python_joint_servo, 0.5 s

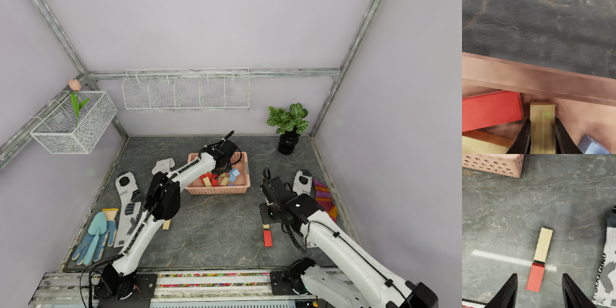R joints 30 60 49 -58 7 17, 209 -208 131, 36 8 -93, 19 -98 -1, 48. L joints -38 149 134 -53 -16 -46, 490 -20 19, 44 1 -90, 18 -98 8, 24. Camera -50 -63 790, 64 -1 -77, -2 -100 0
right.servo_j([0.521, 1.055, 0.862, -1.009, 0.114, 0.302])
right.gripper.move(0.048)
left.servo_j([-0.666, 2.600, 2.330, -0.918, -0.282, -0.811])
left.gripper.move(0.024)

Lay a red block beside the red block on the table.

right.servo_j([0.521, 1.054, 0.862, -1.008, 0.115, 0.301])
left.servo_j([-0.678, 2.530, 2.383, -1.063, -0.286, -0.820])
left.gripper.move(0.000)
